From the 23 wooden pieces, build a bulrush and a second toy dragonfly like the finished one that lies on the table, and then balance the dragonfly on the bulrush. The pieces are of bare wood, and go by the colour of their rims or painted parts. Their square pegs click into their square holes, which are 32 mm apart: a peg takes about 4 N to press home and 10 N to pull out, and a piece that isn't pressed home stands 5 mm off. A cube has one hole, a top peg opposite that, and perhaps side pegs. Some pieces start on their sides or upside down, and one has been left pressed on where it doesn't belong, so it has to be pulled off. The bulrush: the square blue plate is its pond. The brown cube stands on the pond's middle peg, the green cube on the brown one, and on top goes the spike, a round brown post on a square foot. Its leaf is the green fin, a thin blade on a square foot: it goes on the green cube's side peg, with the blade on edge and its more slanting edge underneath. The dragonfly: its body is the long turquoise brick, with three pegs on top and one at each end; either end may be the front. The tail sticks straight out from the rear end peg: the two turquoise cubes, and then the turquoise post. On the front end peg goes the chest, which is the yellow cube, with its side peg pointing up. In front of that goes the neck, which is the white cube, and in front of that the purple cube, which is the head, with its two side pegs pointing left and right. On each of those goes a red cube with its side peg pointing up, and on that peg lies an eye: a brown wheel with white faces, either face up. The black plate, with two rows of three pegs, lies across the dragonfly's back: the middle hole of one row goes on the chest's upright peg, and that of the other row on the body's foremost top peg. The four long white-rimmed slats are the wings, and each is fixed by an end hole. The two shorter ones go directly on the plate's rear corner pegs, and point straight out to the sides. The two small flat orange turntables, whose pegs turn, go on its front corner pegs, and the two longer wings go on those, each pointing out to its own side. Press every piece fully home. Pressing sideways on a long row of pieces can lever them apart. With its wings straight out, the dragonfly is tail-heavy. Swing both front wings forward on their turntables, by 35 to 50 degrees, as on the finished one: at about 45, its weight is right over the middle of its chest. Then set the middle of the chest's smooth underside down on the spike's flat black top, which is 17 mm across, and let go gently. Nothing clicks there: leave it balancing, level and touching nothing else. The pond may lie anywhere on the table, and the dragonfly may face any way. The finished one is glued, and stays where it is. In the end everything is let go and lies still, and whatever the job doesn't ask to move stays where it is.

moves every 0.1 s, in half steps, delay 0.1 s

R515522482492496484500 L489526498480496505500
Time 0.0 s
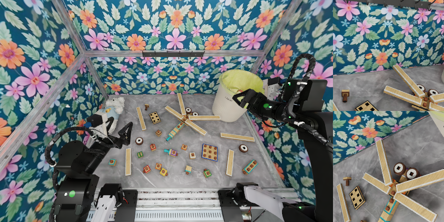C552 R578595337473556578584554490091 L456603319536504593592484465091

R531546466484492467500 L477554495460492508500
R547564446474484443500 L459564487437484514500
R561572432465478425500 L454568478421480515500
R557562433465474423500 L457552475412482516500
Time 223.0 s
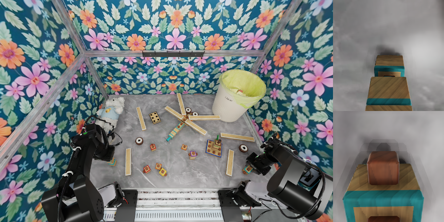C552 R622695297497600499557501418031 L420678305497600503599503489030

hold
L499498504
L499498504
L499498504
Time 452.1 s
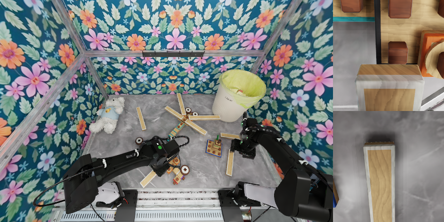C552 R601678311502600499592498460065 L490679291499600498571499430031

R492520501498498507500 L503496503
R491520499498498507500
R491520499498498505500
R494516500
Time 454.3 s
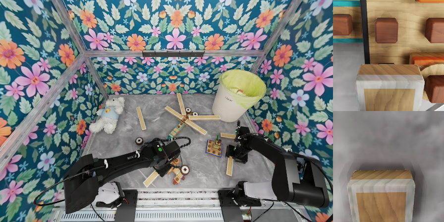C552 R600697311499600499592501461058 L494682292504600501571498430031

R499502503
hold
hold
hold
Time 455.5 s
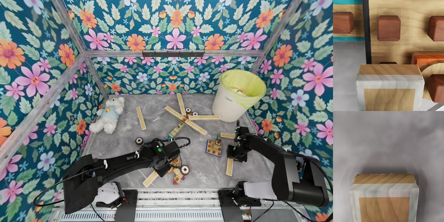C552 R600697311499600499592501461030 L493682292504600502571498430031

R501498504500500500471 L503498503
R499498504500500500471 L503498503
R499498504 L505496502
R499498504 L505498502
R501498504 L505498502
R501498504 L503498503
hold
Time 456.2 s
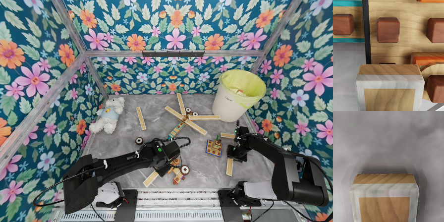C552 R600697311499600498592501461031 L494682292505600502571498430031

hold
hold
hold
hold
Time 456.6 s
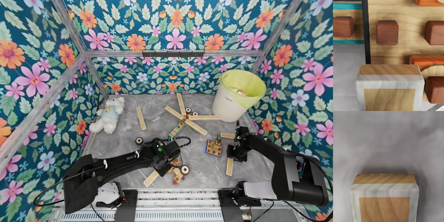C552 R600697311499600498592501461031 L494682293505600502571498430031

hold
L497502499
L497504497501500502490
L497504497
L497504499
L497504497
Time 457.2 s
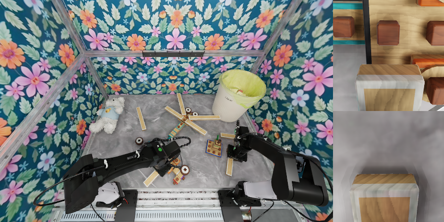C552 R600697311499600498592501461031 L494682293505600502571499430031

L497504497
L497504497
L497504497
L497504499
L497504499
L497504497
L497504497
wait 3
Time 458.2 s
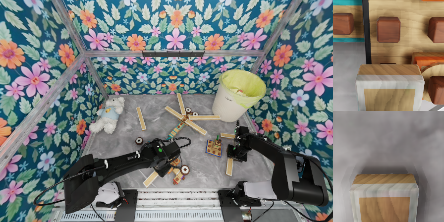C552 R600697311499600498592501461031 L493682292504600502571499430031

hold
L497510499496500506490
L495520498494500508490
L495522498494500508490
L497514499496500506490
L497506499
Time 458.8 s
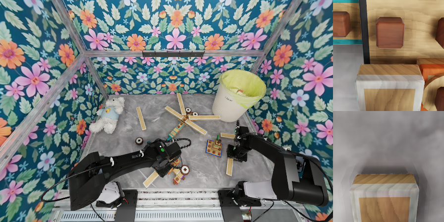C552 R600697311499600498592501461031 L493685292500600500571500430031

hold
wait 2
L492510494495500504490
L486520490492500507490
L483522487493500509490
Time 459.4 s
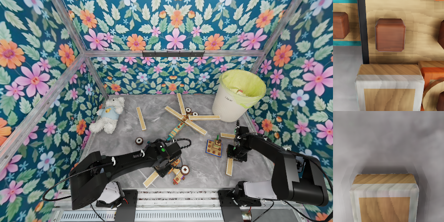C552 R600697311499600498592501461031 L493686292499600500571500430031

L482522485491502510490
L483520487492502507490
L483520487492500507490
L494514494497500503490
L502506499499502498490
L502506499
L502506499
L502506499
L502506499
L499506498
L499506498
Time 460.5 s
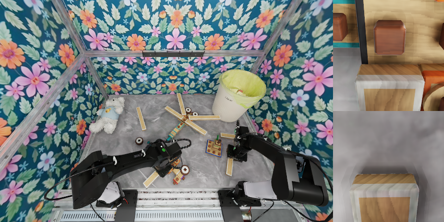C552 R600697311499600498592501461031 L493687292499600499571500430031

hold
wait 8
L497502499500500500514
L499502498500500500505
hold
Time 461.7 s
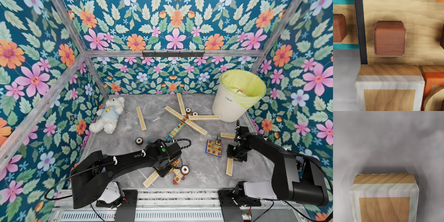C552 R600697311499600499592501461031 L493687292499600499571500429035

L504494501
L508490504
L506490504
L506490504
L506490504
L508490504
L505490502
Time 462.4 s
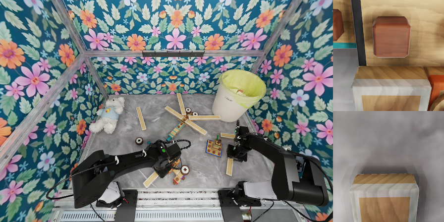C552 R600697311499600499592501461031 L492688292498600499571500429036

L505492502
L500494500
hold
hold
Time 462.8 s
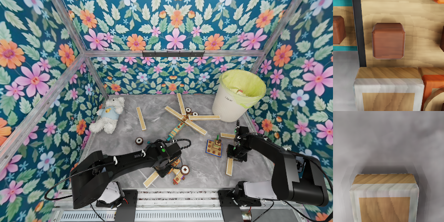C552 R600697311499600499592501461031 L493687292500600500571500429036

hold
hold
R496476482492494503490 L495500498497500503515
R494452464484488503490 L492500494498500505515
R492408458482466504490 L487480492496498508509
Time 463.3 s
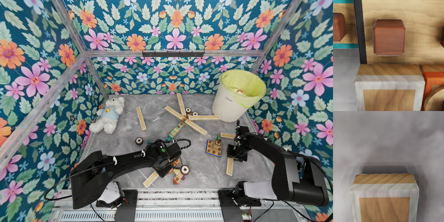C552 R600695311499600499593501462031 L493687292499600499571500429046

R489380451479446505490 L482460490494498508500
R486354465485426505490 L479434514499480503500
R483342474489414504490 L476420536501462497500
R440364487494394500490 L447440572502424499500
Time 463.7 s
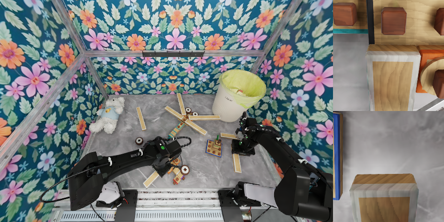C552 R599674313499600501599501486031 L492680293499600499574500432051

R400392493495378498490 L422466593499394503500
R356446482489362498490 L407494596495374504500
R346482478485360495490 L409502591495368504500
R342508479484356491490 L420506587495366504500
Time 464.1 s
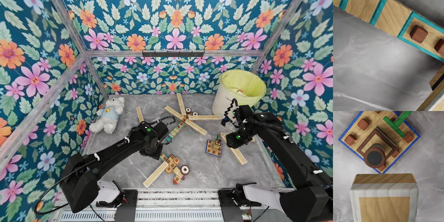C552 R581656316498600506587499549031 L480672309502600501598499480051

R343514487488352489490 L425510590495366504500
R344510495493352492490 L423512595494372502500
R341508500495352493490 L419512600494378502500
R338510504497358492490 L422516599496398501500
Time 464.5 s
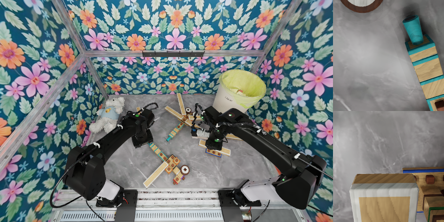C552 R553656314498600501526500597031 L467672325501600501589498546051

R334512505497364492490 L429522595498418501500
R336534509501378496490 L452538561498446501500
R339556512503390497490 L469548538498466501500
R400594505502416495490 L486548513496482501500
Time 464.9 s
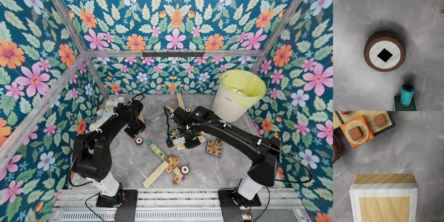C552 R523657316496600502459497591031 L456674339501600502563497578051

R448620503500436494490 L492546503494490502500
R495616498497460492490 L495540493492496503500
R507602495497474491490 L495534493492496503500
R506578498497486492490 L495528493492498503500
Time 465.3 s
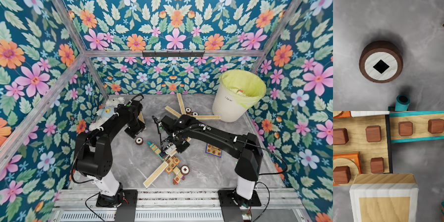C552 R515671315497600501433498574031 L456676340501600503560497580051

R508562497497492491490 L495528493492498503500
R508548497495496493490 L495528493492498503500
R511540494495498491490 L495528493492498503500
R512536492494498489490 L495524493492498503500
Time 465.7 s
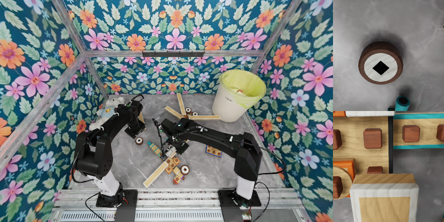C552 R514676316497600502430496571031 L456678340501600502559497580051

R514534491494498489490 L496512495
R514532491494500489490 L496504499
R514532491492500490490
R514530491494500489490
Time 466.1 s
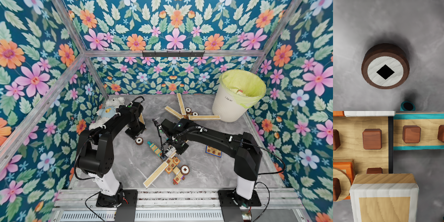C552 R514677316497600502429497571031 L456680339501600500559500581051

R510520492495500493490
R507508495
hold
hold
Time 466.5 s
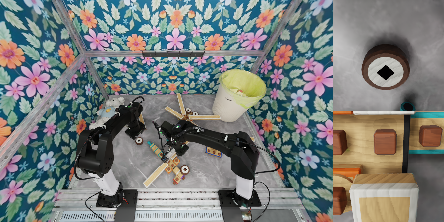C552 R516680315501600499429501571031 L455680339500600500559500581051

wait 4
R501502504503500503490 L496516508505500502526
R503506509506500506490 L494534513510498505526
R503504509506500506490 L494548513510498505514
R497494510507500508490 L499550515510498503500
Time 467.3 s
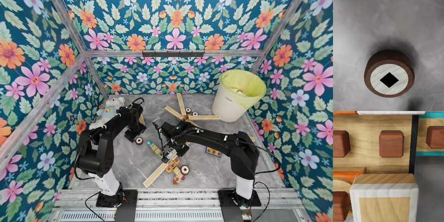C552 R517682314502600499429502570031 L454683339499600500558501581076

R494494508506500506490 L502548518509500501500
R494494508506500504490 L503548516506500500500
R496494508506500504490 L505544513
R497492510506500504490 L506538511
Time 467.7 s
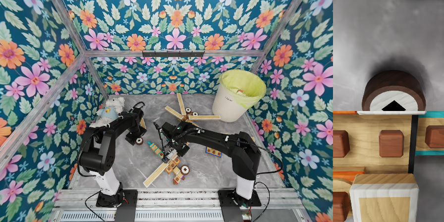C552 R517682315501600500429500570031 L453692338497600501558501582076

R496494508504500505490 L505532509504500499500
R496494506 L505526507
R497494503 L509518507501502497500
R497494503 L510512505
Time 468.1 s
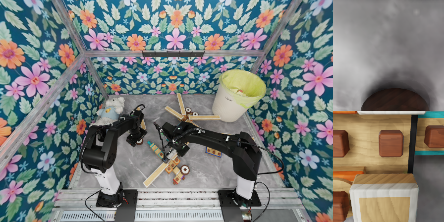C552 R517682315500600501429499570031 L453697338497600501558501582076

R499494503 L510506505
R500494500 L510504505
R501494497 L510502503
R501494497 L509502501
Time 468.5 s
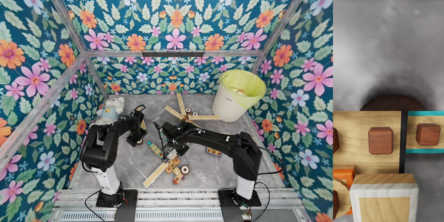C552 R516682316498600502429497570031 L453698339497600501558501582076

R501494497 L509502501
R501494497 L509502501
R501496497 L507502502
L504502501
L504500501
L504500501
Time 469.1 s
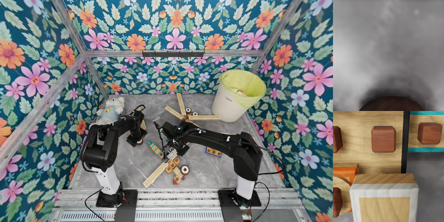C552 R516681315499600502429497570031 L453698339498600502558500582076

hold
hold
hold
hold
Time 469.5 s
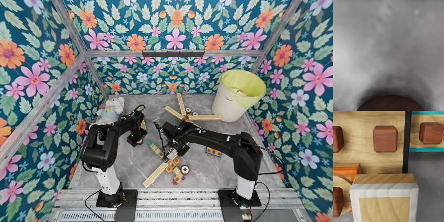C552 R516681315499600502429498570031 L454698339498600501558500582076

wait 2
R499498503 L500498500499500498460
R499500504 L500498500500500500460
R499500504 L500498500500500500460
L498498501500500500460
